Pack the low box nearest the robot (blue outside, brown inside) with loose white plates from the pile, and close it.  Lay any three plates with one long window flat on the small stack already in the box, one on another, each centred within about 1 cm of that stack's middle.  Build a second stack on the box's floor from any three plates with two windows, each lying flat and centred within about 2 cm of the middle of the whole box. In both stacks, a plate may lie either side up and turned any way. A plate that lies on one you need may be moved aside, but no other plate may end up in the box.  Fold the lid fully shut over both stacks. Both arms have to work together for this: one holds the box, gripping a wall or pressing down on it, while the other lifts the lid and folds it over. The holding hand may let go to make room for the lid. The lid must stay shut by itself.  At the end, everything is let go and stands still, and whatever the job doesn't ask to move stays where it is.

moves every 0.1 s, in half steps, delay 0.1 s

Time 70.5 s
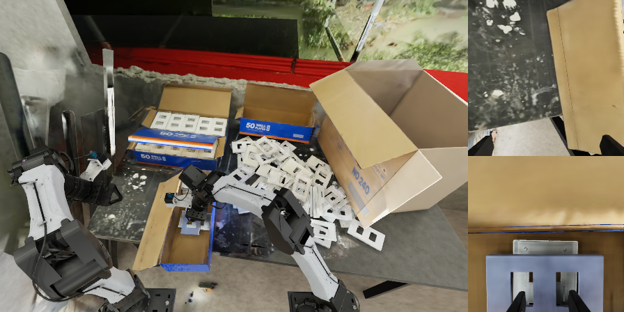C550 R466693349454589504506499600037 L406663340531590529594477474089

R552382497500512500500
R591410504495518494500
R610440515496520496500
R617454526502520504500
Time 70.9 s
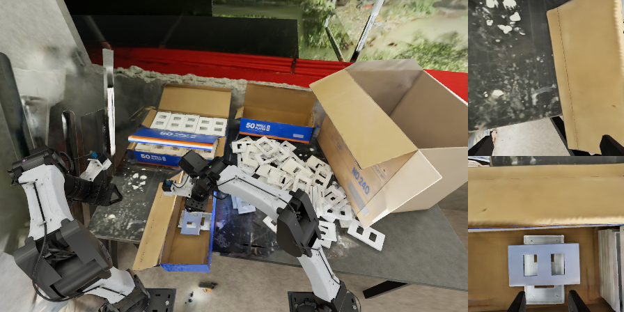C550 R472679349454589506511499599037 L406663340531590529594477474089

R600472523505516508500
R584480523505512510500
R574484522507512511500
R576486519505512510500
